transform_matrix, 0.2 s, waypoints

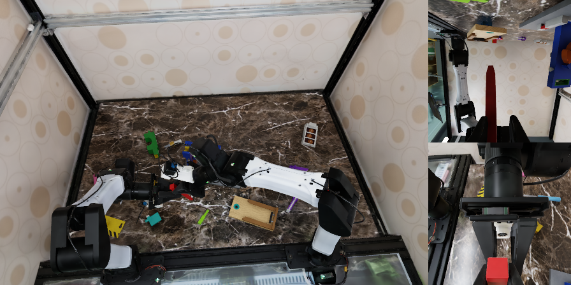R 200 143 189, -4 78 -62, 100 0 -6, 16. L 205 146 146, 0 -97 -25, 100 1 -5, 23. Camera -113 46 927, 54 -4 -84, -7 -100 0
right matrix: 0.046 0.998 -0.042 0.200 0.623 0.004 0.782 0.143 0.781 -0.062 -0.622 0.189; gripper: 0.016
left matrix: -0.052 0.999 0.000 0.205 0.247 0.013 -0.969 0.146 -0.968 -0.051 -0.248 0.146; gripper: 0.023

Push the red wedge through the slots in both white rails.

right matrix: 0.043 0.998 -0.041 0.200 0.618 0.006 0.786 0.143 0.785 -0.059 -0.617 0.192; gripper: 0.000
left matrix: -0.060 0.998 -0.006 0.197 0.248 0.009 -0.969 0.157 -0.967 -0.060 -0.248 0.148
